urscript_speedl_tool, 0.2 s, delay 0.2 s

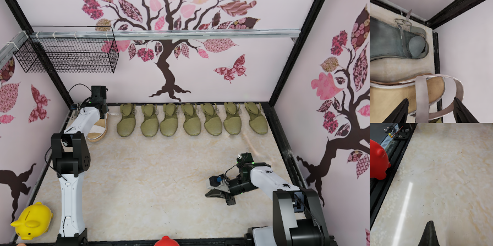R 97 802 305, -84 54 -9, -10 1 100, 0. L -455 782 747, -50 62 61, 4 -68 73, 59. Camera 884, 0 77 64, 100 -1 0

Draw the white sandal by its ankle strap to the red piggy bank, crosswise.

speedl(in_tool([0.000, 0.000, 0.000, 0.00, 0.00, 0.00]), a=5) # right
rq_move(255) # right
speedl(in_tool([0.001, 0.001, -0.002, 0.00, 0.00, 0.00]), a=5) # left
rq_move(97) # left
